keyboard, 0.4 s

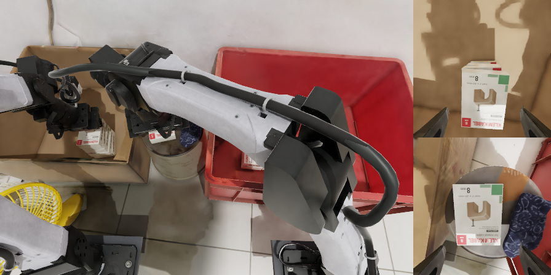R -110 480 257, -5 97 23, 97 0 23, 84. L -355 572 308, -4 97 25, 99 0 13, 83. Camera 730, 0 90 43, 100 0 0

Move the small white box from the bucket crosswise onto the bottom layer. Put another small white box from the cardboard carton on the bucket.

R> f1 L> f1 s1
